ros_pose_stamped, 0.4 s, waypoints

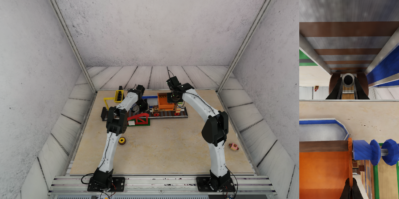R 484 -101 178, 49 1 -87, 4 -100 1, 4. L 487 68 44, 4 -49 -87, 100 4 2, 18. Camera -125 54 880, 66 1 -75, 0 -100 -1
right_pose: {position: {x: 0.4836, y: -0.1015, z: 0.1776}, orientation: {x: -0.967, y: -0.021, z: -0.255, w: 0.000}}
right_gripper: {position: 0.0037}
left_pose: {position: {x: 0.4866, y: 0.0684, z: 0.0444}, orientation: {x: 0.671, y: 0.697, z: -0.167, w: 0.190}}
left_gripper: {position: 0.0176}

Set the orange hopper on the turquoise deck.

right_pose: {position: {x: 0.4926, y: -0.1032, z: 0.1745}, orientation: {x: -0.965, y: -0.019, z: -0.262, w: -0.002}}
right_gripper: {position: 0.0000}
left_pose: {position: {x: 0.4865, y: 0.0684, z: 0.0444}, orientation: {x: 0.671, y: 0.697, z: -0.167, w: 0.190}}
left_gripper: {position: 0.0123}
